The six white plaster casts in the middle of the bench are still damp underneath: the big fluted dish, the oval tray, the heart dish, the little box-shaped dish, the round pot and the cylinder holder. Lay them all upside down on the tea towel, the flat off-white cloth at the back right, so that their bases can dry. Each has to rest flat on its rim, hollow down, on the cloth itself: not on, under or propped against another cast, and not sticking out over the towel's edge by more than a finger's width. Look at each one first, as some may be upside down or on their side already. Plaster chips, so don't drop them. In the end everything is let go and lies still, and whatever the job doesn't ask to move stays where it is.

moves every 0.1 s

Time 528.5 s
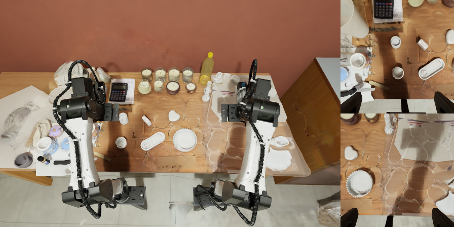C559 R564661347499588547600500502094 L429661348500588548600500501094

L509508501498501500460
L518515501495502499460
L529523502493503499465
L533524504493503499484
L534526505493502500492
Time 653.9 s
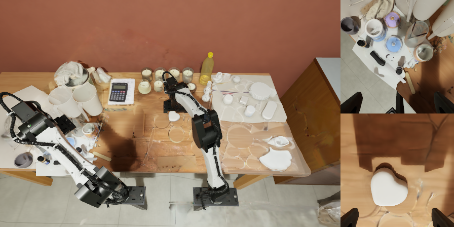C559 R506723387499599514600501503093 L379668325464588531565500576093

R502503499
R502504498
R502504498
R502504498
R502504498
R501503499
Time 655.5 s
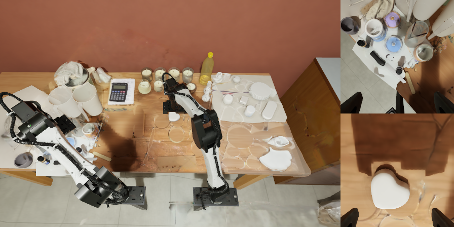C559 R505725387498599515600501504093 L379668325464588531565500576093

R493528500
R494527500
R494524501
R495525501
R496526499497499498500
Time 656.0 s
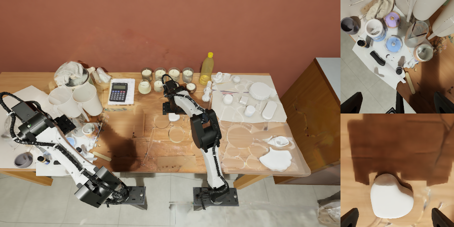C559 R505729388498599517600502504093 L379668325464588531565500576093

R496526498497499498500
R497525498497499498500
R497524498497499498500
R497522498497499499500
R498520497497499499500
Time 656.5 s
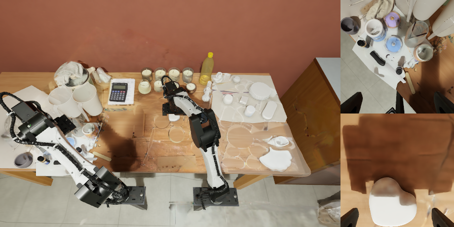C559 R504731388498599517600502504093 L379668325464588531565500576093

R498519497496499499500
R498517497497499498500
R498516498497499498500
R498516498497499498500
R498514498497499499500
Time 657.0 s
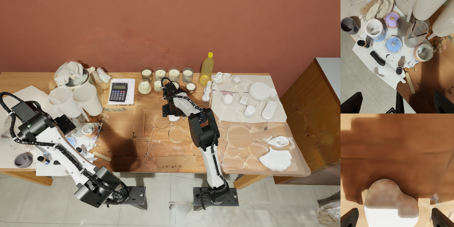C559 R504735387499599514600500504093 L379668325464588531565500576093

R498507499
R498499501
R498498502
R498498501
R498498501
R499498501
R500498502
hold
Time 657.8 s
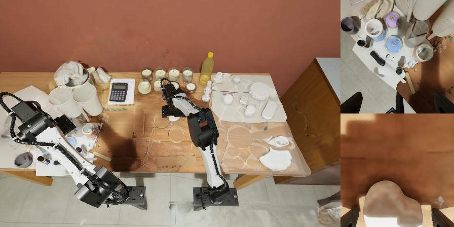C559 R504736387499599513600500505093 L379668325464588531565500576093

hold
hold
hold
R501501500500500500461
R501501499500500500461
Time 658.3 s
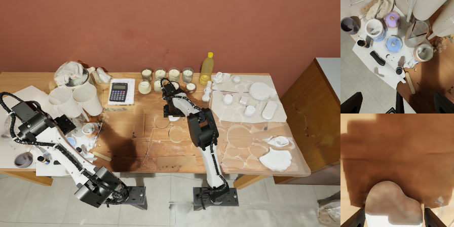C559 R503736387499599514600501505074 L379668325464588531565500576093

R501501499500500499480
R501501499500500499486
R501501499500500499486
R501501499500500500486
R504490498500501500490
R508479496
R526467492500505500490
R542455488501508500490
R553452487502509500490
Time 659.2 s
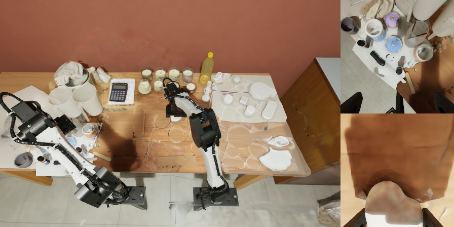C559 R509732385499599513600501501068 L379668325464588531565500576093

R557455490502508500490
R553465492502506500490
R536478490
R535483489499502499490
R538482491
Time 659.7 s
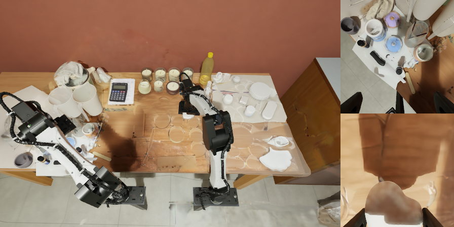C559 R524725385500599515600501493068 L379668325464588531565500576093

R546479492501502499490
R538478493
R537479494502502500490
R537481494
R543483494501501500490
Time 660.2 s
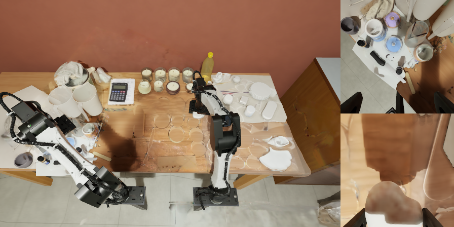C559 R540723384502599515599500489068 L379668325464588531565500576093

R535483495
R535484495501501500490
R535484496501501501490
R541485497
R533485496
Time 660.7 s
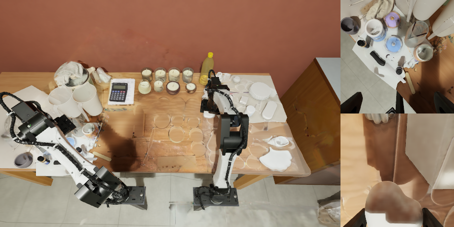C559 R556722384502599514599500484068 L379668325464588531565500576093

R534486498502501500490
R533488501502501500490
R539489504
R532489504502501501490
R534496505502502501490
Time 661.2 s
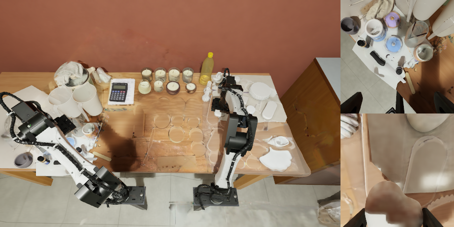C559 R571720385504599517598500480068 L379668325464588531565500576093

R533504505500501501490
R537508508499502501490
R530504506
R529506507501502501490
R526508508501502501490
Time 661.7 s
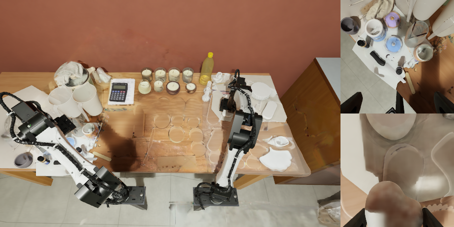C559 R582725387503599515597500476068 L379668325464588531565500576093

R526510511501502501490
R524508510502502500490
R518507509
R513505510503501500490
R512505511504501500490
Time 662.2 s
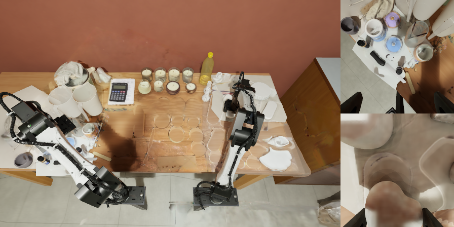C559 R589731388503599513596500474068 L379668325464588531565500576093

R512506510503501500490
R510502508503501500490
R509501508503500500490
R508501508504500500490
R508502508504500500490
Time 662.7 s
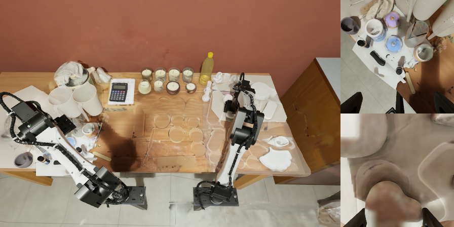C559 R590734390504599513596500473068 L379668325464588531565500576093

R507503506503500500490
R506504504
R505504503
R505503502
R505501501
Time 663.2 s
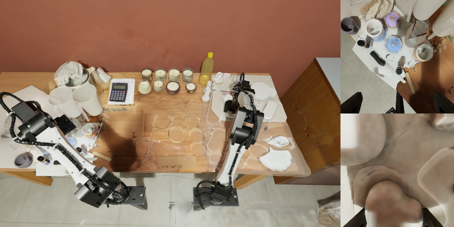C559 R591735391504599514596500473068 L379668325464588531565500576093

R505501501
R505500501
R505500501
R504501500
R502501500
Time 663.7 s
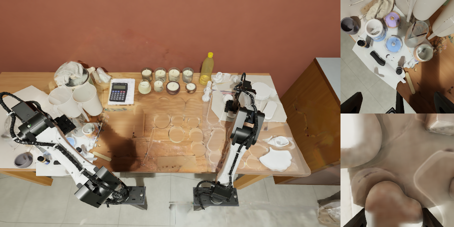C559 R592735391504599516596501473068 L379668325464588531565500576093

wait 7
R499503499
R500504499
R500506499
R500507499
R500507499
R500507499
R500507499
R499507499
R499507499
R500507499
R500507499
R500507499
R500503500
R500500500
hold
hold
R500500500500500500521
R500499500500500500521
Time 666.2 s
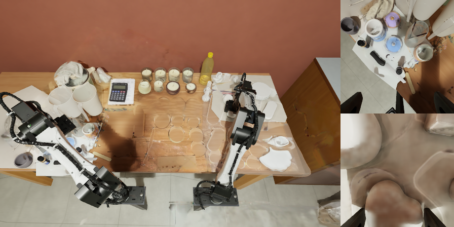C559 R592735391503599516596501473080 L379668325464588531565500576093

R500498500500500500515
R500498500
R500487499
R500475498
R503453495505502498500
R506433492509504496500
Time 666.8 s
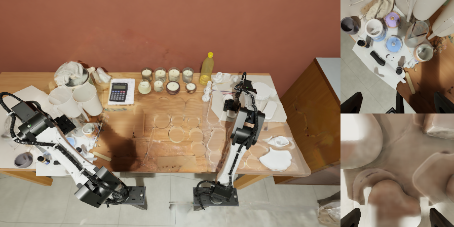C559 R592732391504598517596501473088 L379668325464588531565500576093

R514425486516507494500
R521423481521509492500
R527435478523511491506
R532445486526511490506
R527452494524510491500
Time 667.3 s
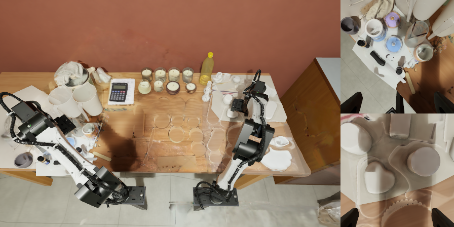C559 R599713381513593534594500465093 L379668325464588531565500576093

R522452500523509491500
R514458507518506493500
R509465508514504495500
R507472508510504496500
R505476505508503497500
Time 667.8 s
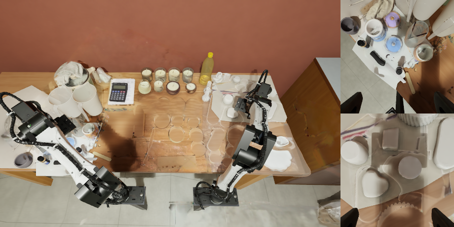C559 R603707380519588543592499462093 L379668325464588531565500576093

R505477504508503497500
R505477504508503497500
R504479503507503498500
R503485501505503498500
R502493500502502499500
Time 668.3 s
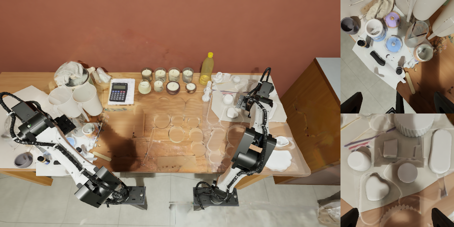C559 R604701382521585549591500460093 L379668325464588531565500576093

hold
R500503499
R500503499
R500502499
R500503499
R500502499
R500502499
R500502499
R500502499
R500502499
R500502500
R500502500
R500502500
R500502500
R500502500
R500502500
R500502500
R499502500
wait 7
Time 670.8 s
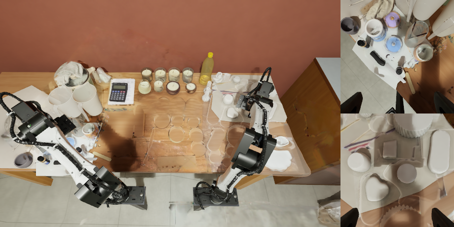C559 R604701381522585549591500459093 L379668325464588531565500576093

hold
hold
hold
hold
hold
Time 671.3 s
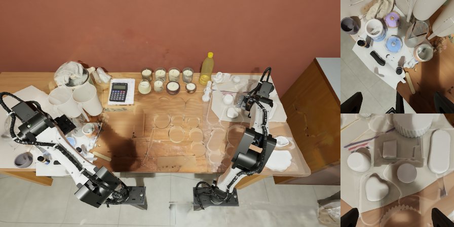C559 R604701381522585549591500459093 L379668325464588531565500576093

done
